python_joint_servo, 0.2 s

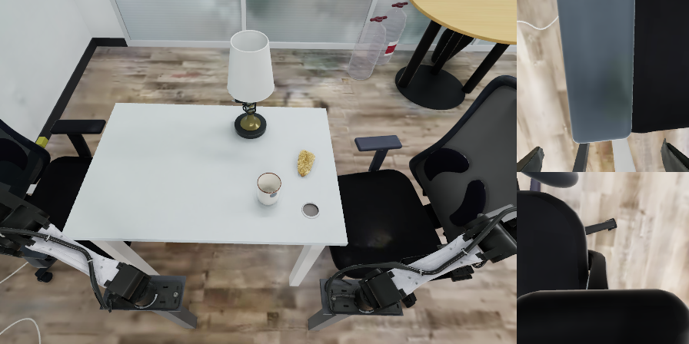R joints -68 139 68 -5 4 14, 150 -699 -157, 4 -25 -97, -99 -14 -1, 79. L joints 68 142 99 -36 -3 -15, 179 774 -80, 2 21 -98, 99 -12 -1, 91. Camera -155 3 883, 55 -1 -83, 2 -100 2
right.servo_j([-1.182, 2.428, 1.185, -0.088, 0.065, 0.243])
right.gripper.move(0.079)
left.servo_j([1.182, 2.476, 1.733, -0.632, -0.050, -0.260])
left.gripper.move(0.091)

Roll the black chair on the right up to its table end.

right.servo_j([-1.132, 2.380, 1.084, -0.047, 0.084, 0.532])
right.gripper.move(0.038)
left.gripper.move(0.092)
